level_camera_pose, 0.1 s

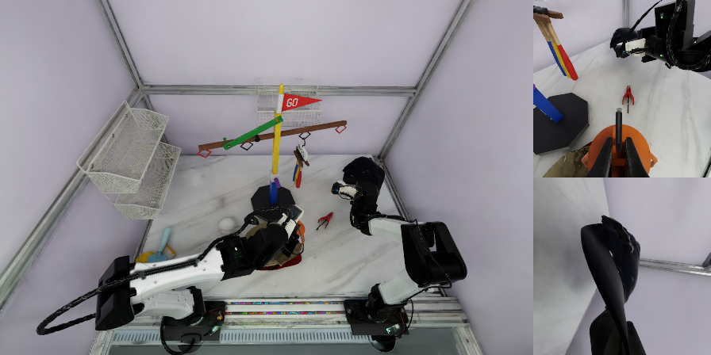R 407 738 570, 37 30 88, 9 -95 28, 4. L 95 639 330, 62 40 68, 73 1 -68, 12. Camera 885, 1 77 64, 100 -1 0
R602684392537530588509405528004 L524660332562540568573501432012

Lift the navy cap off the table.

R602684392537529588509404528000 L517662329574545550556501417000
